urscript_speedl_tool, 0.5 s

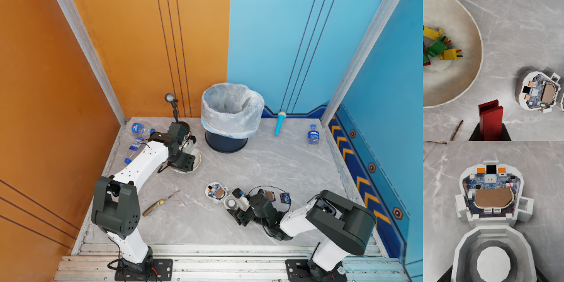R 85 869 358, -62 57 54, 66 0 76, 62. L -101 756 474, 31 93 18, 89 -21 -41, 15. Camera 882, -1 77 63, 100 1 0

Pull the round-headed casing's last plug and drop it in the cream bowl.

speedl(in_tool([-0.009, 0.000, -0.003, 0.00, -0.07, 0.00]), a=5) # right
rq_move(198) # right
speedl(in_tool([0.049, -0.120, 0.060, 0.07, 0.11, -0.04]), a=5) # left
rq_move(255) # left
